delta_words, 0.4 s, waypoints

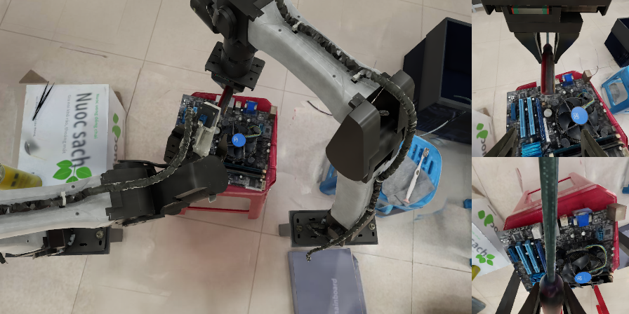R 50 621 306, -3 100 -3, 92 1 -38, 22. L 6 601 194, 35 53 77, 91 -1 -41, 61. Camera 1219, 10 97 24, 100 -10 0

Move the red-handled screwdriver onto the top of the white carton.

R right 1 up 7 near 7 tipnear 1 cw 1 tipright 1 close 22 L right 1 up 1 away 2 tipaway 1 close 1
